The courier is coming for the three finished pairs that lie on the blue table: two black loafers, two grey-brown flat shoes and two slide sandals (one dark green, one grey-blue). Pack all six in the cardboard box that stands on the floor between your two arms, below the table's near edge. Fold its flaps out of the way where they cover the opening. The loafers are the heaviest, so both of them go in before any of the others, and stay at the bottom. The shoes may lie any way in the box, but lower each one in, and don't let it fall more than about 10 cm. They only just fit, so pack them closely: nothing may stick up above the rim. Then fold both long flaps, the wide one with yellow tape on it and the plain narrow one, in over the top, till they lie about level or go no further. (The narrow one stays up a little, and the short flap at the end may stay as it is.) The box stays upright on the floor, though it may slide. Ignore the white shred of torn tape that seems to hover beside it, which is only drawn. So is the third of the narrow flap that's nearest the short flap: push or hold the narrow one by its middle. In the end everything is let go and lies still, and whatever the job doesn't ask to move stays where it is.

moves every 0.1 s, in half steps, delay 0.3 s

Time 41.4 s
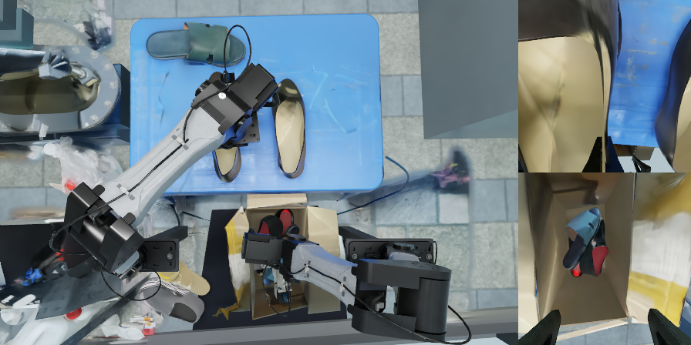C586 R508727209486596477402484492082 L485686281499600497599501512004

L500504500
L500504500
L500504500
L498504499
L498504499
L498504499
L498504499
L473506452
L448508406501502503496
R527462521502520501500 L428506368503504503496
R552426541503542503500 L429498365508504500496
R585402556504560499500 L433502366508502502496
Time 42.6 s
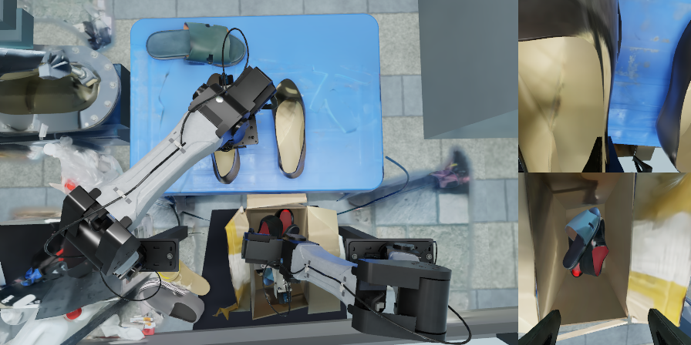C586 R508727209486596477402484492082 L480688275498600496599503511004

R608408557502570492500 L437510365505500504496
R616416559500582485493 L458518359505498504496
R610418564498590485493 L477520352507496504496
R575432574497596482494 L509526352506492506496
